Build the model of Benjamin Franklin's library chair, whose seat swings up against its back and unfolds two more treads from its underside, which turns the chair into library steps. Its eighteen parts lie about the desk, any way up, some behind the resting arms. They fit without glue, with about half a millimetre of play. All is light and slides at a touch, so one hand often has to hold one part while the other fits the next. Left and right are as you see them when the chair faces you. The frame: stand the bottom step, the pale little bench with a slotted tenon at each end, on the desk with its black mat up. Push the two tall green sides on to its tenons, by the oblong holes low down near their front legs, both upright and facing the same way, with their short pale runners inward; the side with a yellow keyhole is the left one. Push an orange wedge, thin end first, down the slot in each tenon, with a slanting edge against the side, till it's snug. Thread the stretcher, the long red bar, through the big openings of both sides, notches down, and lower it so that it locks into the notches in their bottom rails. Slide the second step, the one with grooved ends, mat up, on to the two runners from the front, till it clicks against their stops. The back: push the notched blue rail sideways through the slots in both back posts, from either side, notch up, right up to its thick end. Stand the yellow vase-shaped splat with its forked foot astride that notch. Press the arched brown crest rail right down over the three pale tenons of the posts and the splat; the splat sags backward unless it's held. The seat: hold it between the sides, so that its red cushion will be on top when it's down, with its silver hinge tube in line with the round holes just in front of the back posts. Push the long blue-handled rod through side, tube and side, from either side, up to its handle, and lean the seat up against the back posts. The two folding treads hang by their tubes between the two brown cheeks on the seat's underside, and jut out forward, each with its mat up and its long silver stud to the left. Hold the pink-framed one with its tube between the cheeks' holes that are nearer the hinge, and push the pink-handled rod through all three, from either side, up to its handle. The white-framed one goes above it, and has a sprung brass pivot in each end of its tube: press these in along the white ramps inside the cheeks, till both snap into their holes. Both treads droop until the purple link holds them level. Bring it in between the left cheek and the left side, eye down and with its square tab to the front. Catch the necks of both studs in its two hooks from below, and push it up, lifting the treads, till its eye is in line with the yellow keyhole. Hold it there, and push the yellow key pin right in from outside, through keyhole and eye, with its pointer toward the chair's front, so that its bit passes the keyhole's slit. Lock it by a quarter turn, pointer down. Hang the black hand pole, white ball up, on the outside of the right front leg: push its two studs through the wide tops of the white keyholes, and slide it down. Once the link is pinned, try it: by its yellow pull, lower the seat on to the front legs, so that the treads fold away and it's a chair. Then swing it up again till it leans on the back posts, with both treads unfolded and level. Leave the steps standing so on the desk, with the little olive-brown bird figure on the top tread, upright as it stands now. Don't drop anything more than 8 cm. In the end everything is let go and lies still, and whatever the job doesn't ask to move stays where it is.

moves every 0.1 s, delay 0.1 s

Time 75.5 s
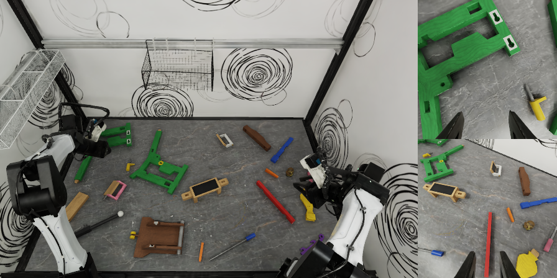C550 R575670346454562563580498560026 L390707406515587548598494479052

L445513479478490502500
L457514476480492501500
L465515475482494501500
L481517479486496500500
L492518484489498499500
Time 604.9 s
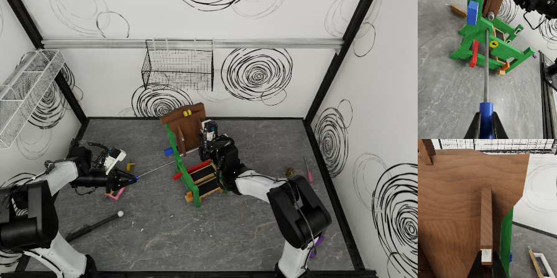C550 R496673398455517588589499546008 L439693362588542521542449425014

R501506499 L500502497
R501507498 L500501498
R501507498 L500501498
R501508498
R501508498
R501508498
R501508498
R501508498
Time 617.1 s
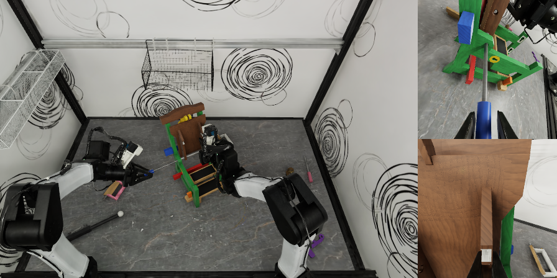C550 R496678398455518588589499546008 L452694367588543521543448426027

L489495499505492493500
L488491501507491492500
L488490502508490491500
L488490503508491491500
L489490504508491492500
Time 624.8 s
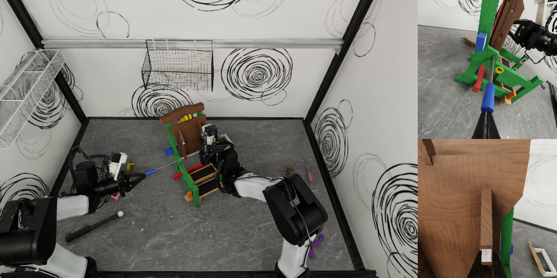C550 R496678398455518588589499546008 L446693366586521546550449430003

L503499503
L504498503
L504497504
L504496504
L504497504
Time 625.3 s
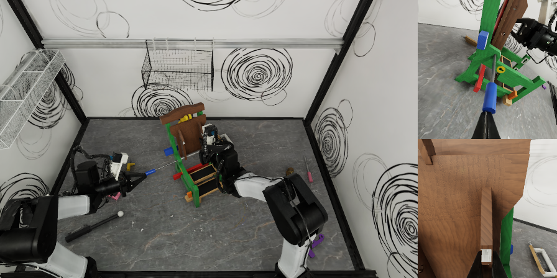C550 R496678398455518588589499546008 L447694367586522547551448431003

L504496504
L505497504
L505496505
L505496505
L504496505
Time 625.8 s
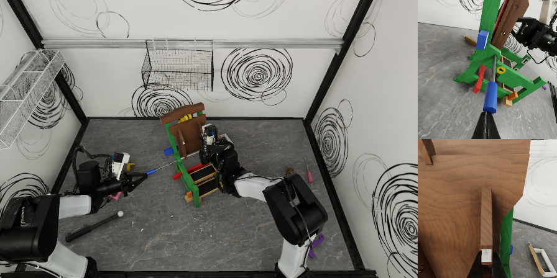C550 R496678398455518588589499545008 L448694367586522546551448431003

L504495506
L505495506
L505494506
L505493506
L505493507
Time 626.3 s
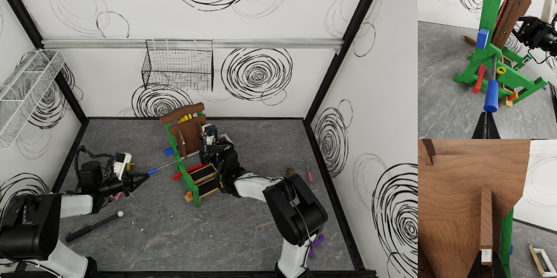C550 R496678398455518588589499545008 L449695367586523546551448432003

L505493507
L505492507
L504492508
L504491508503500500500
L504491509503500500500
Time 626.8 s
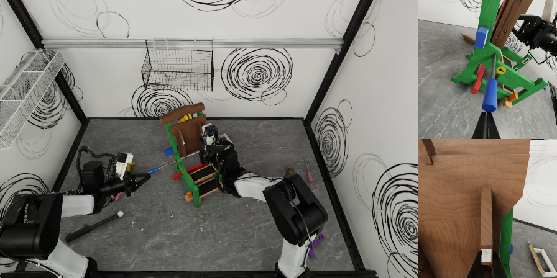C550 R496678398455518588589499545008 L450695368586523546551447432003

L504490509503500499500
L504490509503500499500
L503490509503500499500
L502489508504500500500
L501489508504500500500
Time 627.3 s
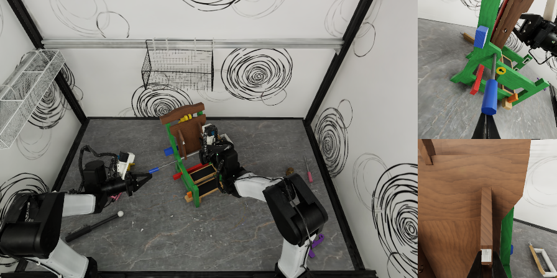C550 R496678398455518588589499546008 L452696368586523545550446432003

L501489508504500500500
L501489508504500500500
L501489508504500500500
L501489508504500500500
L501490507504500500500
L501491506504500500500
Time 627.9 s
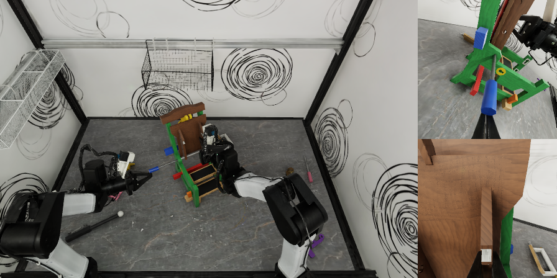C550 R496678398456518588589499545008 L452695369586524545551446432003

L501492505504500499500
L501492504504500499500
L501492504504500499500
L501492504504500500500
L501492504505500500500
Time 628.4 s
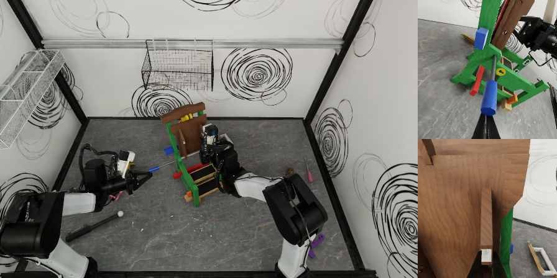C550 R497678398456518588590500544008 L452695369586524546551446433003

L501492504505500500500
L501492504505500500500
L500492504505500500500
L500492504505500500500
L500492504505500500500
L500492504505500500500
L500492504505500500500
L500493504504500500500
L500493504504500500500
L500493504504500500500
L500493504504500500500
L501497501502500500500
L501501499500500500500
L500501498
R498501499 L499501497
R498501499 L497501496
L494501495
L494501494
R499501499 L493500493
L492499493500499500500
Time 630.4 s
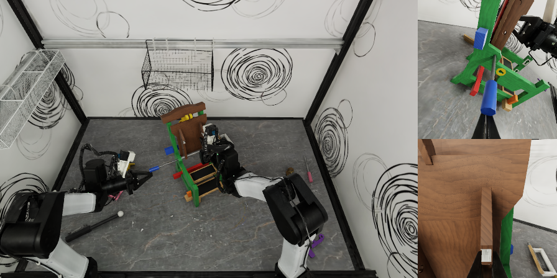C550 R497678398456518588589500545008 L452695369586523545550447432003

L490498494501497499500
L490496495501495498500
L489495496502494498500
L490494497502493497500
L489492498503492497500
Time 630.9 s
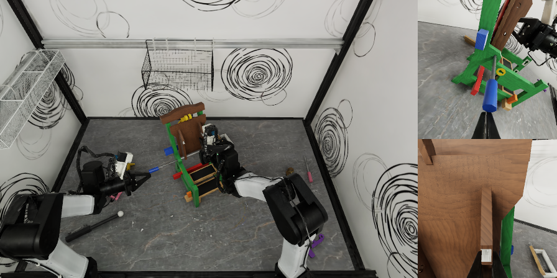C550 R496678398455518587589499546008 L450694368585522548551447432003

R502501501 L490493496502492497500
R503501501 L491500492498493496500
R503502501498503500493 L494506492495495497500
R503502502498503500493 L497509493494497498500
R503502502498503500493 L499511494493499499500
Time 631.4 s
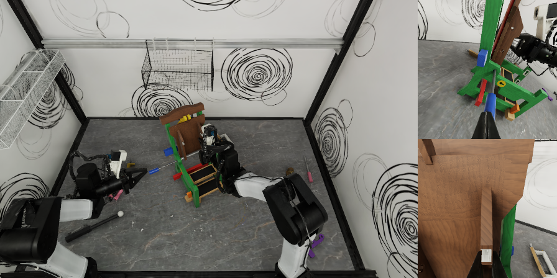C550 R496678397454517587588498547008 L448689370582514555555452431003

R503502501498503500493 L501513493492500499500
R503501502498503500493 L503513493492501499500
R503502501498503500493 L503513494492501499500
R503502502498503500493 L503513495492501499500
R503502501498503500493 L504514496492501499500
R503502501498503500493 L504514496492501499500
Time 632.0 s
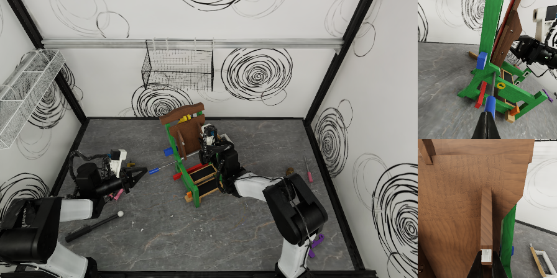C550 R496678397454517587588498547008 L448688370582513555554453431003

R503502502498503500493 L504516496491501499500
R503502502498503500493 L502515496491501499500
R503502502498503500493 L501515496491500500500
R503502501498503500493 L500515495491500500500
R503502501498503500493 L500516494491500500500
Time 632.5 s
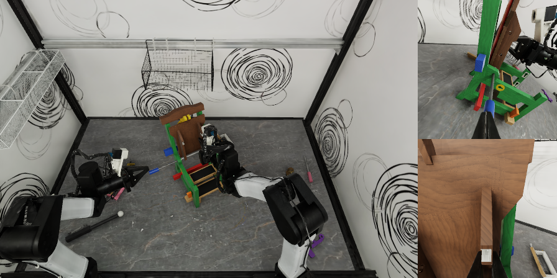C550 R496678397454517587588498547008 L449687371583513555554453430003

R503501502498503500493 L500517493491500500500
R503502501498503500493 L500517493491500500500
R503502501498503500493 L500517493491500500500
R503502501498503500493 L500517493491500500500
R503502502498503500493 L500517493491500499500
R503502502498503500493 L500516493491500499500
R503502501498503500493 L500515494492500500500
R503502501498503500493 L500514494492500500500
R503502502498503500493 L500513494493500500500
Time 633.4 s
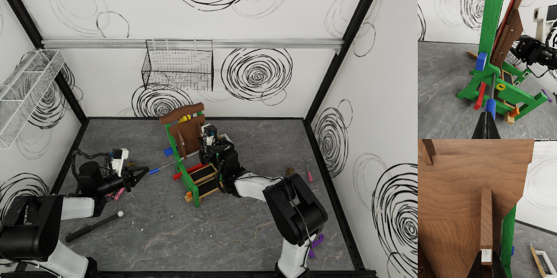C550 R496678397454517587588498547008 L449688371583514554554451431003

R503501502498503500493 L500512494494501500500
R503501501498503500493 L500511494495501500500
R503502501498503500493 L500511494495501500500
R503502501498503500493 L500511494495501500500
R503502501498503500493 L501511494495501500500
R503501501498503500493 L501511494495501500500
R503502501498503500493 L501510494495501500500
R503502501499503500493 L500510494495501500500
R503502501 L500510494495501500500
R503501501 L500510494495501500500
R503502501 L501510494495501500500
R503502501 L501510494495501500500
R503502501 L500509494496500500500
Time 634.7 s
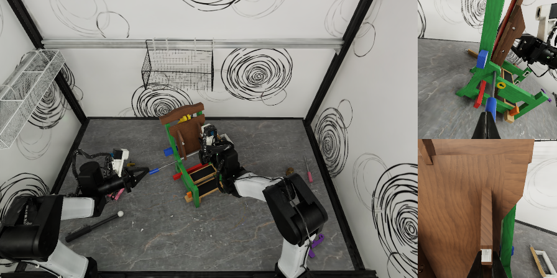C550 R495678398454518587588498547008 L449689371583515554554450432003

R503502501 L498507494496500500500
R503502501 L496506494497499500500
R503502501 L496505493
R503502501 L494504493498499500500
R504502502 L494502492498498500500
R503501502 L494502492
